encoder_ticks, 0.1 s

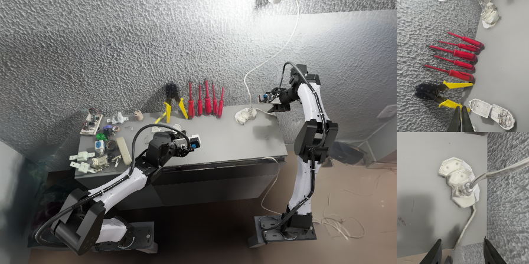R joints -9 136 129 -72 -26 -102, 511 -314 116, 25 42 -87, 96 4 29, 45. L joints -36 79 40 16 -3 56, 352 74 183, 79 -48 -39, -56 -28 -78, 0. Camera -113 31 996, 50 -2 -87, -5 -100 -1
1946,3600,3518,1229,1749,885,45,1643,2952,2506,2231,2015,2691,0

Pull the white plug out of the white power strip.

1961,3649,3590,1204,1729,833,43,1629,2981,2505,2269,2041,2740,0
